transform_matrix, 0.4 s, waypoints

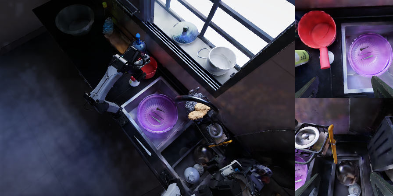R 270 -339 297, 81 5 -59, 4 -100 -2, 84. L 274 348 298, 45 -3 -89, -3 -100 2, 84. Camera 18 -33 1101, 21 26 -94, 77 -64 0
right matrix: 0.586 0.042 0.809 0.270 0.008 -0.999 0.046 -0.339 0.810 -0.020 -0.586 0.297; gripper: 0.084
left matrix: 0.893 -0.035 0.449 0.274 -0.022 -0.999 -0.034 0.348 0.450 0.021 -0.893 0.298; gripper: 0.084

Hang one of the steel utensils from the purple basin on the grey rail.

right matrix: 0.630 0.227 0.743 0.251 0.181 -0.973 0.144 -0.290 0.756 0.044 -0.654 0.277; gripper: 0.065
left matrix: 0.893 -0.208 0.399 0.293 -0.182 -0.978 -0.103 0.323 0.412 0.019 -0.911 0.251; gripper: 0.066
